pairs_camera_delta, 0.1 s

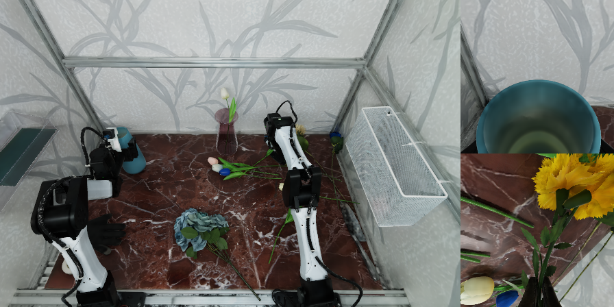R 250 31 1021, 45 50 74, 71 -70 4, 4. L -429 -54 971, -4 -72 69, 100 -3 3, 80. Camera 885, 0 -64 -77

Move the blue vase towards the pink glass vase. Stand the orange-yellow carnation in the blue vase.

R: position x=-2 y=-7 z=-13 rotation rx=+1.2 ry=-0.5 rz=+0.4 grip=-4 | L: position x=+0 y=-1 z=-2 rotation rx=-1.9 ry=+0.2 rz=-0.2 grip=-41
